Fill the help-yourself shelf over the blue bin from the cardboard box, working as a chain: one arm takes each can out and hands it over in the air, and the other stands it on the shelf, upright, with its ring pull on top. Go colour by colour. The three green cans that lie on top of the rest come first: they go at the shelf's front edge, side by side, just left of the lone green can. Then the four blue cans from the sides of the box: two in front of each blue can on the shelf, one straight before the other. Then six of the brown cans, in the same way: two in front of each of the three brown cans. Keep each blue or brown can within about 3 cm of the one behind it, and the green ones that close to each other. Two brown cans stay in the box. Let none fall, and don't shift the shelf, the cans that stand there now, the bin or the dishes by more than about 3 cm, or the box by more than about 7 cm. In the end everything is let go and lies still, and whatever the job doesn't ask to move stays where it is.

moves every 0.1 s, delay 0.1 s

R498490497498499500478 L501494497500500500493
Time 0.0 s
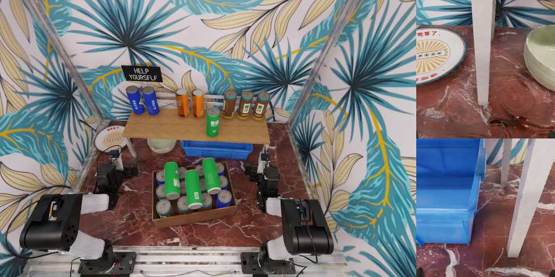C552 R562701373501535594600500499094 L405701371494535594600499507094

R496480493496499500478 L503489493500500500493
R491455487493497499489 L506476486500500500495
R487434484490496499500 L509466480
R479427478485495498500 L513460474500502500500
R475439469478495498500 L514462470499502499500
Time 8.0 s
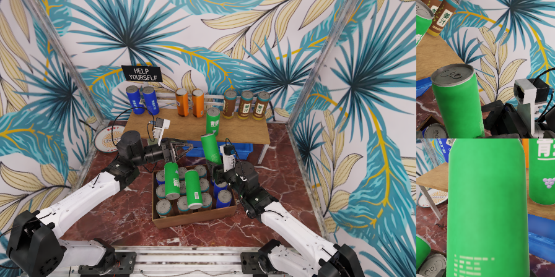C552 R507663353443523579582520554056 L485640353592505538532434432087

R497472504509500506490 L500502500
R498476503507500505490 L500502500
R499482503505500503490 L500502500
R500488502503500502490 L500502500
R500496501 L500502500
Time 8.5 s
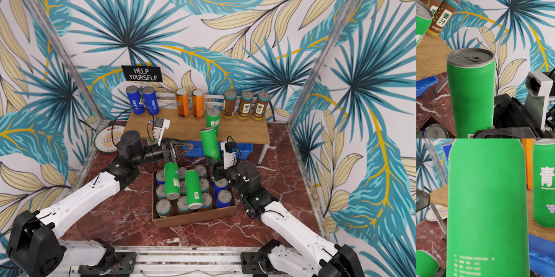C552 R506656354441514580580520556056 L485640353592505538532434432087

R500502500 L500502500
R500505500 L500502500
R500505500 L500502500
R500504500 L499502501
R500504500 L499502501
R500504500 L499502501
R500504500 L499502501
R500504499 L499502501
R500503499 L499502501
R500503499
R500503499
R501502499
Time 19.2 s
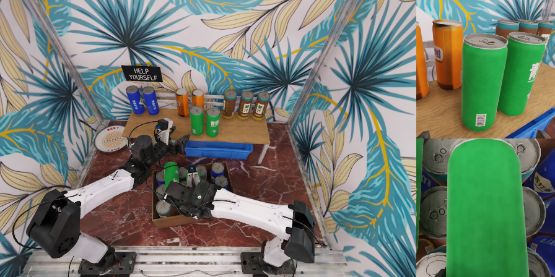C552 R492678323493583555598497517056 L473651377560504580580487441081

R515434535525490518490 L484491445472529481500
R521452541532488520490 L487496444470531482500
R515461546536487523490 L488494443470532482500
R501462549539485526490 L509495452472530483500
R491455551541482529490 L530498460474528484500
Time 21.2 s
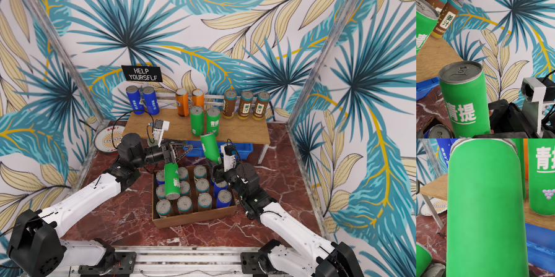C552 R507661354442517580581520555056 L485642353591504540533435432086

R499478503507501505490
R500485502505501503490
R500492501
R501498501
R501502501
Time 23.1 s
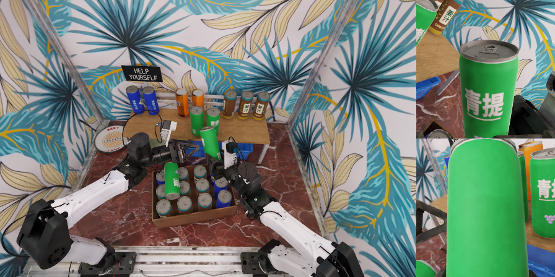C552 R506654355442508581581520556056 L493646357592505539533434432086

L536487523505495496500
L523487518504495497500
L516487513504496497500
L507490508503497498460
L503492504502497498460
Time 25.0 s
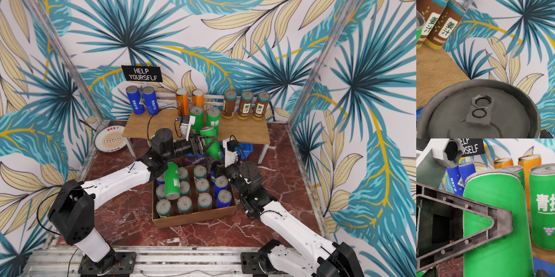C552 R506650355442503582581519556074 L506646366589503545536436433056

R500517498495499497500 L499491495502503498490
R500516498495500497500 L500491495502503498490
R505515492495500498500 L500491496502502498490
R509513486496500498500 L499491497
R507510473494502496500 L499491498
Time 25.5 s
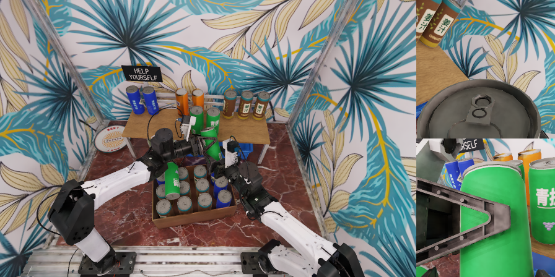C552 R507652354442505582581519556074 L507646364590503543534436432056

R502506463492504494500 L498492499
R479509466486508489500 L487490504505496501490
R463513477481514485500 L476490509508493505490
R453511488478519481500 L453488518514485511490
R456517494477524478500 L435490525518479516490
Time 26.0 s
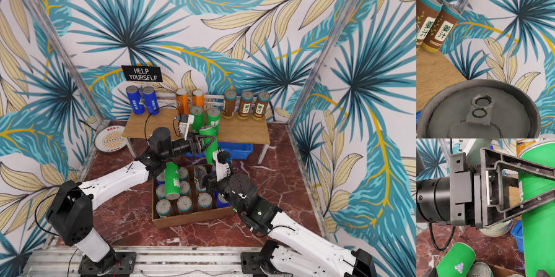C552 R496649338441517579580520556074 L504643366589501545536440429056

R462518494478527477500 L425496531520475521490
R466513490480527478500 L422506535519472525490
R472517490481525479500 L430518541517471527490
R478526489482523478500 L437527546516471528490
R496538492485519479500 L461534554513475526490
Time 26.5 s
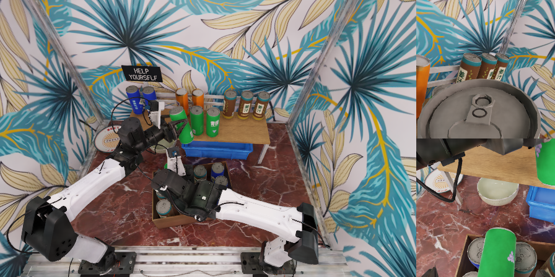C552 R467651332467553578594513531074 L473631379569497573570476433056

R506543494488516481500 L481537561511477523490
R517542496492512484500 L501541556506484517490
R516533499496509488500 L510537546504490511490
R512521500499506492500 L511526530504494506490
R510515501501504493500 L512514522505496503490
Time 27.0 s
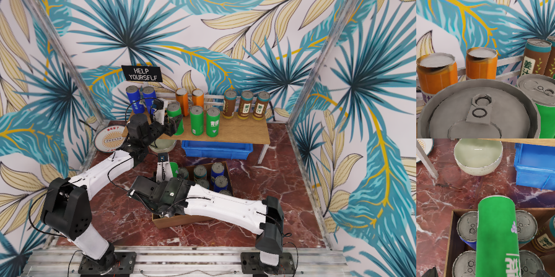C552 R466662330482565574598505519074 L469645397554505584584495446056

R509514502501503492500 L508503515505497501490
R508512502501502492500 L505500509504498501490
R508511502501502492500 L502499506503498501490
R508511502501502492500 L502501505
R507510502501502493500 L502503505
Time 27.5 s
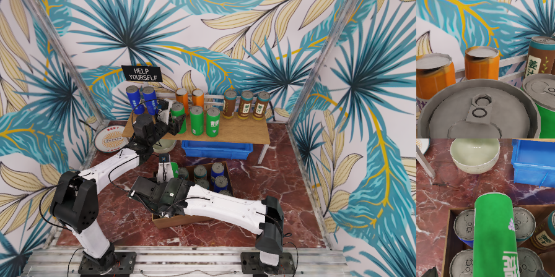C552 R467663330484565574598504517074 L471647400554503584584498446056

R505508502501501494500 L502504505
R503505501501501496500 L502505504
R502501500 L501505503
L501504502
hold
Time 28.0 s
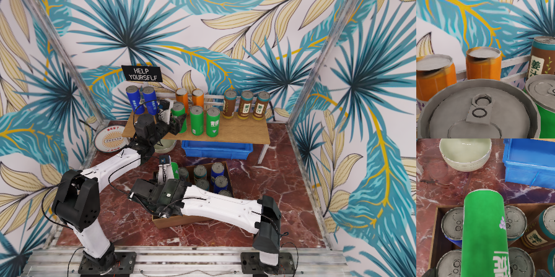C552 R469666331490565575599498516074 L472648401552503585585499448056

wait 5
R497509501
R495518502
R495526502
R495526502
R494523502501499503500
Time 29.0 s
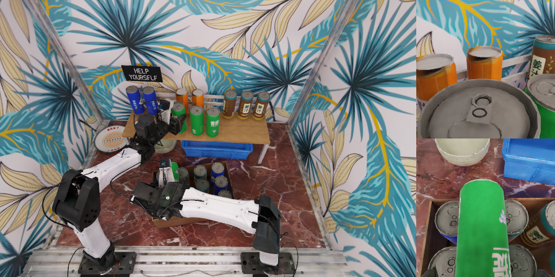C552 R469672330491566575599495516074 L472648401552503585585500448056

R494520502501499504500
R494517502501499505500
R494513503501500505500
R494510503501500505500
R495508503501500505500
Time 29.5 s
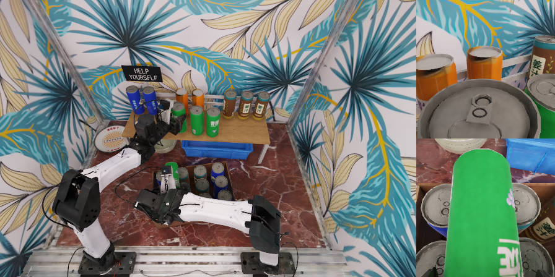C552 R469681330491566575599495516074 L472648401552503585585500448056

R496506502501500504500
R497502502501499503500
R497498502500499503500 L500508501
R497497502 L500515501
R498497502 L500521501
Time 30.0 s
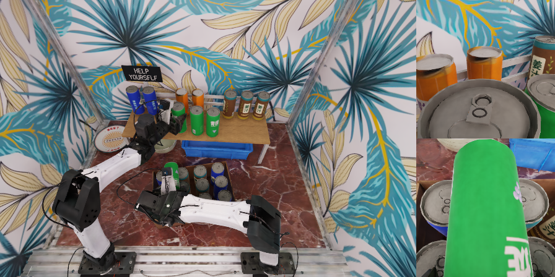C552 R468684330490566575599497516074 L472647402552502585585500448056

R498497502 L500527500
R499497501500500502470 L499526499
R499498500500499501470 L499522499
R500498500500500501483 L499516498
R499498500499499502488 L499513497
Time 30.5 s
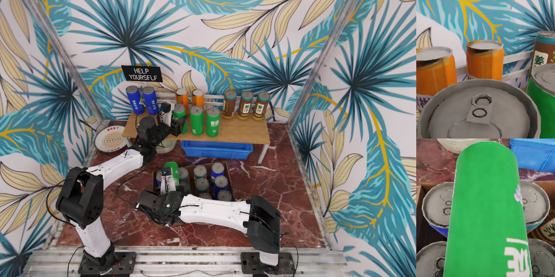C552 R468684331490565575599497516056 L472651402552501585585500448056

R499499499499499502488 L499513497
R499498499499499502488 L499515497
R498498499 L499513498
R498498499 L499508498
R501486500 L499507499
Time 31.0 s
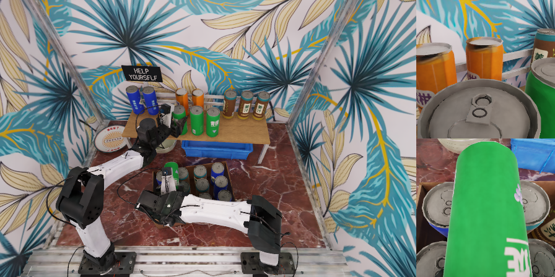C552 R468684331489565575599498517056 L472652402552500585585500448056

R503473501 L499507499
R513448506496499504490 L499507500497500501514
R521424511494499506490 L500507500497500501514
R541416522488499514490 L499507500497500501511
R558420529482499520490 L500510500496500501500
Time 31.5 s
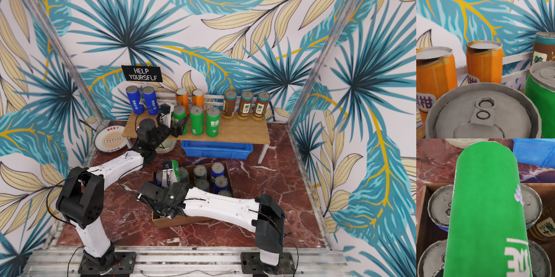C552 R471671333483573566598505519056 L472651402552499585585500448069

R571441529475496522490 L493510490496500501500
R568457526471493523490 L487510480496500501500
R555468519470488525490 L477506464498500502500
R545470514469485527490 L471496453502501502500
R529471506475484525490 L478490449513506506500
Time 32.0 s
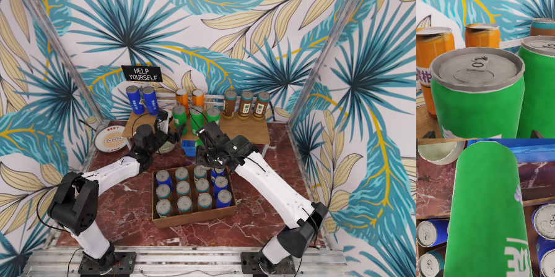C552 R502656348467585542594534505056 L468656394552503585585499448069

R516474503480484523490 L490489449524511511500
R497486494487484516490 L510495455531515516518
R488492489492486511490 L522500458534517520518
R485492489497490508490 L530497461536517520509
R487489494500493507490 L534496460538518520500
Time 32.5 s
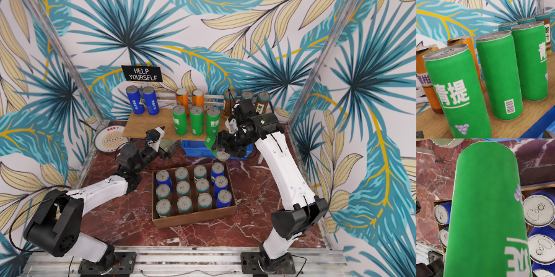C552 R512651351449584519586551503056 L467655374565489576575530441086

R489489499502495506490 L536500460538518521500
R490489500502495505490 L535507462537517522500
R491491501502496504490 L534511463536517522500
R493494501501498503490 L533513463535517521500
R496499501 L528515469529514518500
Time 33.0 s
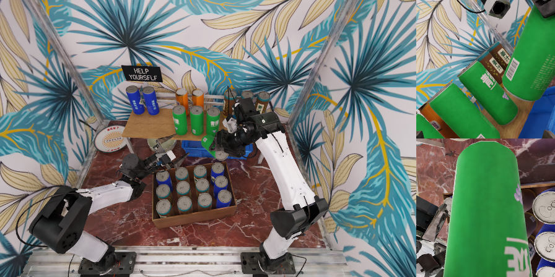C552 R510648351445582518583555507056 L478653361581477553553568449086

R498501502 L523516475522511515500
R500501502 L514517486513507511500
L508517494506504508500
L505518499500502506500
L504518501498501504500
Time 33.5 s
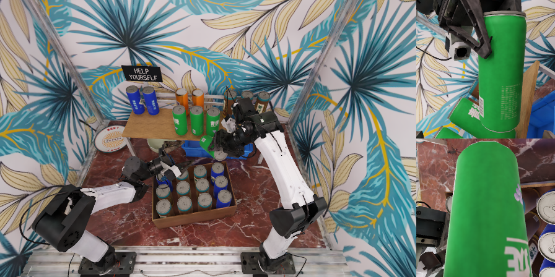C552 R509649351444581517583555507056 L484652353589476538538585464086

L504517502496501504500
L503517503496501503500
L503516503495501503500
L502514502496500503500
L501508501497500502500
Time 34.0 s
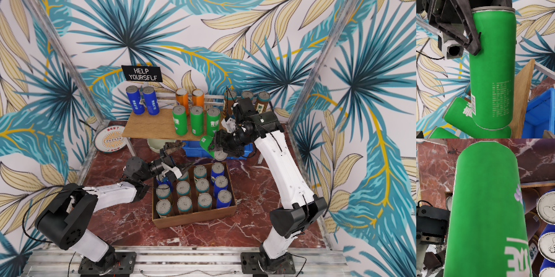C552 R509649351444581517583555507056 L485655353590478537536586464086

L501503501
hold
hold
hold
L500498500
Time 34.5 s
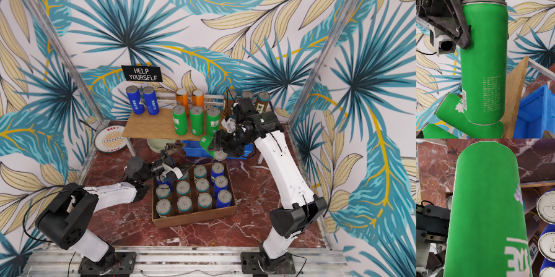C552 R509649351444581517583556507056 L485657353591481538534586462086

L500497500
L500497500
L500497500
L500497500
L500497500
L500497500
L500497500
L499498501
L499498501
L499498500
L499498500
L510495504
L520492507
L538489514
L548492521
L547498524497498501500
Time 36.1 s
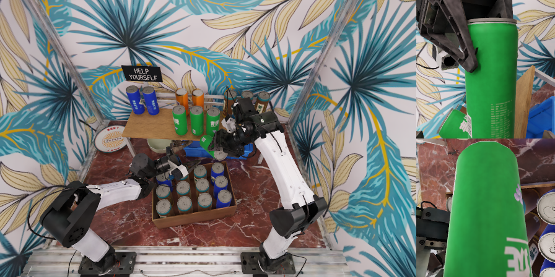C552 R509648351444581517583556507056 L493652354591478534535586464086

L541502524497497502500
L528506520497496503500
L520507516497496503500
L510508511497497502460
L505508508498498502460
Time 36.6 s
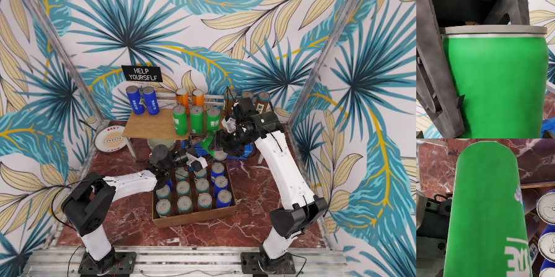C552 R509648351444581517583556507056 L507649360591478535535586463077

L503509506498498502477
R500502499 L501505506499498501489
R500502499 L501505506499498501489
R500502499 L501505506499498501489
R500502499 L501505506
R500502498 L500505506
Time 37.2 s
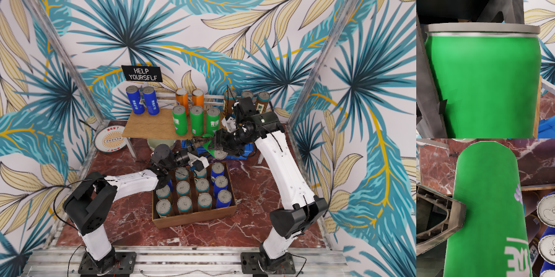C552 R509648351444581518583556508056 L508650360591479535534586462056

R500502498 L500505505
R499502498 L499505504
R499502497499499500519 L500505504
R499502497499499500519 L499504504
R499502498499499500514 L499503503
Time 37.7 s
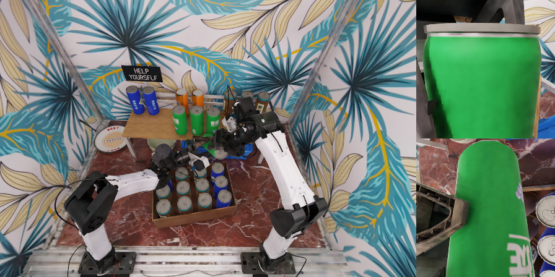C552 R509648352444581519583555508067 L509652362591481537534586461056

R499502498 L499492497502500498490
R498501497 L499491496503501498490
R498501498 L499492496503501498490
R498501498 L498492497503501498490
R498501498 L499492496503501498490
R504493496501501501500 L499492496503501498490
R510485494504503501500 L499492496502501498490
R523466490510507502500 L499492497
R535450488515511502500 L499494497
R538459480520512496500 L487495502497499497490
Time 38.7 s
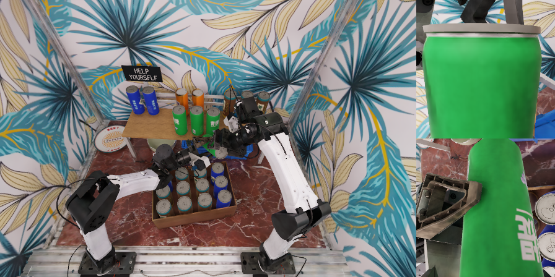C552 R511644350444579523582556509074 L509652362591481538534586462056

R536477476523512489500 L476495506492497494490
R524523475517510479491 L452491514484494486490
R513555483514508472491 L431479520479490479490
R506573494513508469495 L417465523478488472490
R506574500515510468500 L413455522478487468490
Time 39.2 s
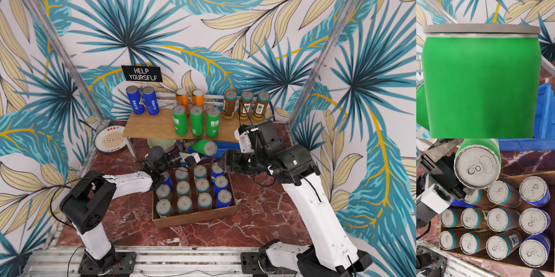C552 R517647329455581539589539522066 L491660370584486553545571446056

R508565505518512471500 L415454520478488466490
R509556507520512474500 L417461519477489467490
R511545514519513480500 L424469524475489468490
R512538518517513485500 L430477529474490468490
R512529522515513490500 L453489539474491471490
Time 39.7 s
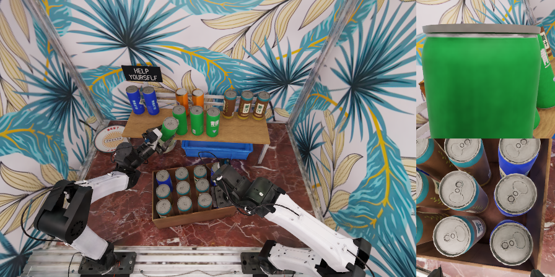C552 R516671321477586546595510529066 L460652381565480574575536444056

R511525522513512492500 L473495548475492473490
R508513520511510495500 L495498546484495480490
R508505518510509496500 L507508538490498487490
R508500516509508496500 L511515527495500492490
R509501514508508495500 L513512521499501495490
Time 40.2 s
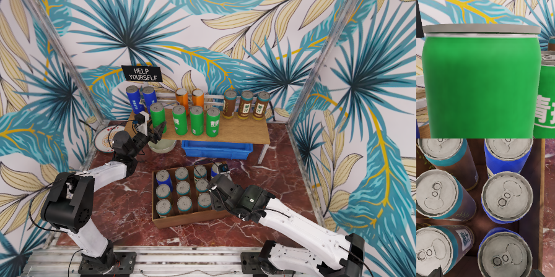C552 R516679323482584552597505525066 L450656397551487585586502449056

R510502513507508495500 L510496513503501496490
R511503512506508495500 L506486506505501496490
R511503511505507495500 L504486502505502497490
R509502509504505495500 L504486501505502497490
R506500507503503496500 L504486501505502497490
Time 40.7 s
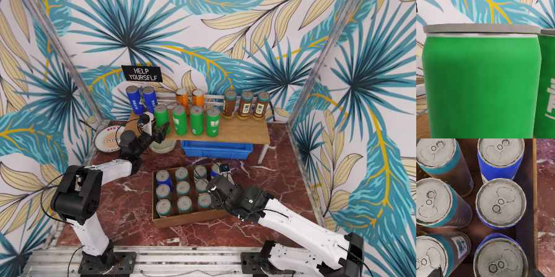C552 R518679325486582556598502521066 L451660401550489586586499449056

R504500505502502497500 L504486501505502497490
R503500503 L504486501505502498490
R502500501 L504487499505502498490
L503487498504501499490
L502490498504501499490
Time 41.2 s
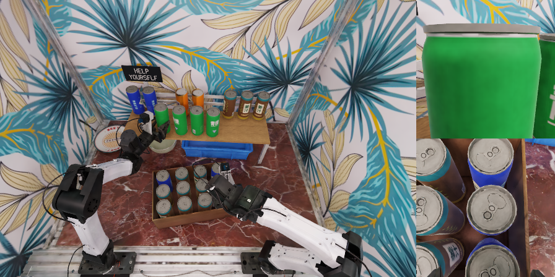C552 R519679326490581558598499519066 L452659402550487585586498449056

L501493499
L500496499
hold
hold
hold
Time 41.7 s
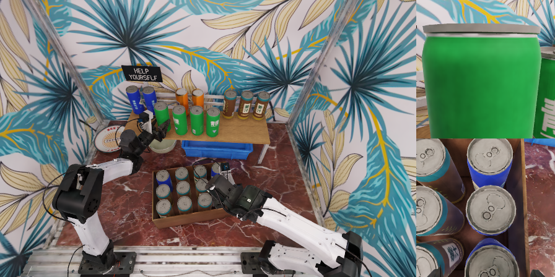C552 R519679326490581558598499519066 L453657401551484584585499448056

hold
R501508499 L500507501
R503516499 L500513501
R503521499 L500517501
R499518500 L500521501
R495513501502499504500 L500519500
R494512502502499504500 L499515498
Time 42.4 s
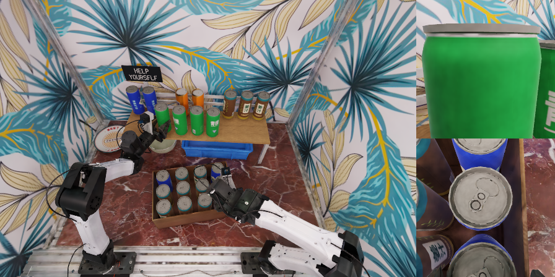C552 R521687326493582557598496518066 L453659402551483584585500448056

R494511502502499504500 L499512497
R494511502502498504500 L499511497
R495509502502498504500 L499513497497500501490
R495510501501499503500 L499514498496500501490
R497510499 L499513498497500501514
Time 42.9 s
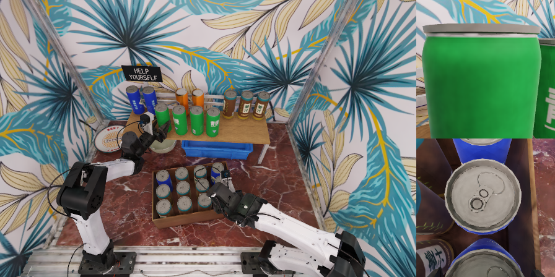C552 R520692326490580559598499518066 L453659402551482584585500448056

R498507499 L499509499498500501514
R499504498 L500507500498500501511
R499503498 L500516502494500501500
R499503498 L500518502492500502500
R499503498 L500518502492500502500
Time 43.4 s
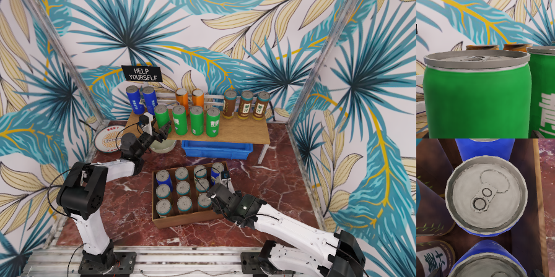C552 R520693326490580559598500518066 L453658401551478583585501448069

R500503498499499500494 L501517502493500502500
R500503498499499500494 L501512502495500501500
R499501499 L500507501497500500500
L500504501
hold
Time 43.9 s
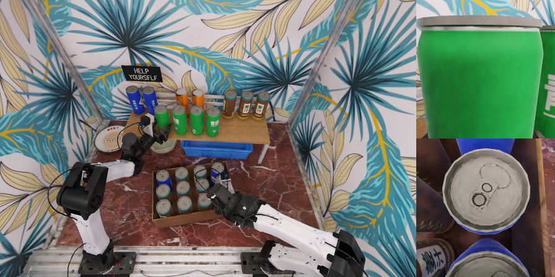C552 R520694326490581558598499518060 L453661401551484584585499448069

hold
L498500498
L496500495
L493499489
L491495485
R500499500500500500483 L488487479503500499500
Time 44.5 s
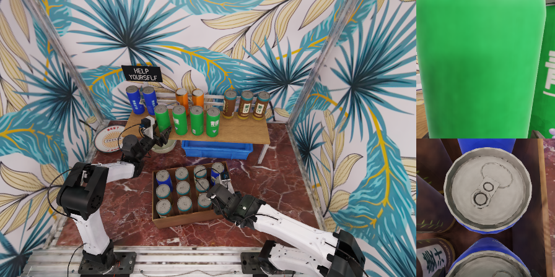C552 R520695326489581558598499519060 L452667399552489585585497448069

R500499501500500500483 L484481477505500499500
R500499500500500500488 L484480475506500499500
R500499500500500500488 L484480475506501499500
R500476500500500500488 L487479472506504499500
R500454500 L490478468505507499500
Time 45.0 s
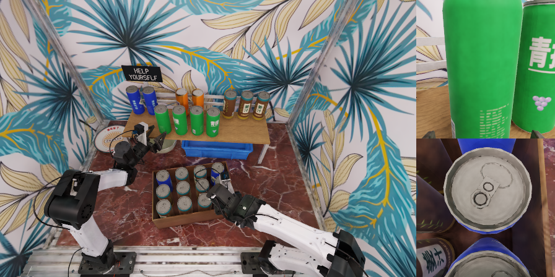C552 R520694326490581557598499519056 L447666391551490585585497448069

R499455501 L501477465505511500500
R498465504503500502490 L512479464504514501500
R501486502 L522483465502516502518
R503493501 L526490467499517503518
R500491503503501501490 L529494469498517503510
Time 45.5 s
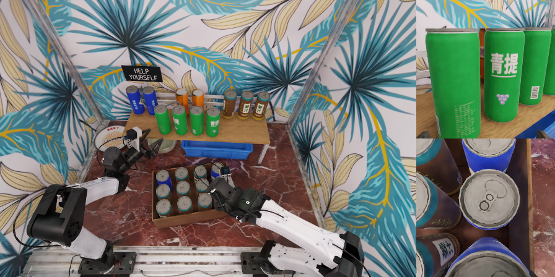C552 R520686325490583555598498520056 L448660377563488577577500436086

R498490505504501502490 L533496469497517503500
R498478505504499503490 L533498470497517504500
R498467505504496503490 L533498471497516504500
R497446504504490503490 L532498472497515504500
R498432502503484502490 L532497472498515504500
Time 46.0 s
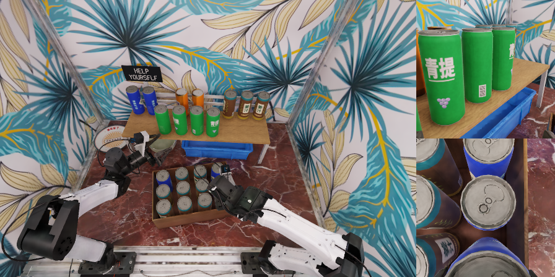C552 R520680326489582556598498522056 L460658368577492563563499423086

R498426499501475501490 L532496473498515504500
R499429496500469500490 L531494473499515504500
R492445503499463497490 L529491476500515504500
R482459511498459496490 L527487478501514503500
R466479531497456497490 L523485481502512503500
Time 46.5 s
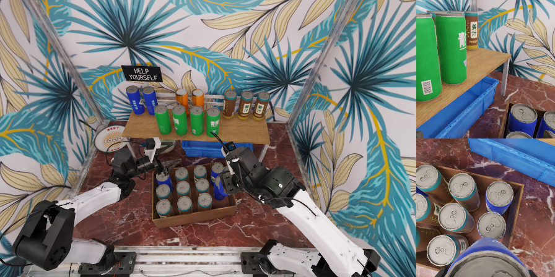C552 R520651330472579554589500546056 L472660357588499548547496412086

R453491546498455499490 L521486483503510502500
R446498555499455502490 L516487486503508502500
R443498557500456504490 L512487490503506501500
R451493543502463506490 L507487494504504500500
R460490529503469507490 L505486497505503500500
